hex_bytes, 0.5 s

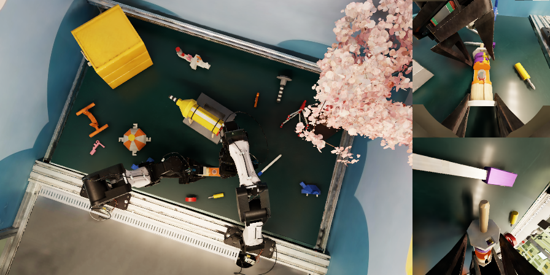R 73 1371 47, -20 88 -43, -3 -44 -90, 53. L -15 1381 43, 86 50 -2, -2 0 -100, 44. Camera 1404, 0 99 13, 100 0 0

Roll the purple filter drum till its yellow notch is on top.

8008038028A380C7D3663800800800800800800FFF
